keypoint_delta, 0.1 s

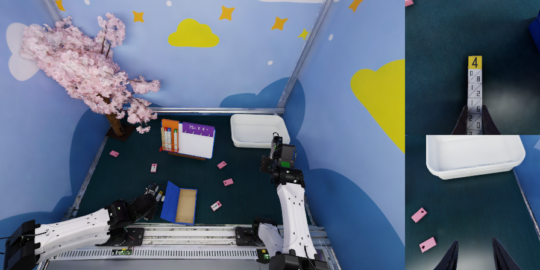R 306 682 400, 13 75 65, 98 1 -20, 39. L -231 872 273, 21 84 51, 92 -1 -38, 16. Camera 894, 1 78 63, 100 -1 0

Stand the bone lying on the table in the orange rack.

R500500500496499501504500500 L501469501485500506515500494
